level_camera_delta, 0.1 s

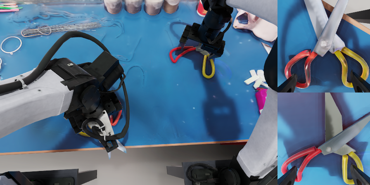R 220 515 367, 0 100 1, 92 0 -39, 92. L -102 517 133, 1 100 1, -87 1 -50, 92. Camera 543, 3 93 38, 100 -3 0

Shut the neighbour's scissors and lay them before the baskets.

R500512499499500500500 L499511495498499501500
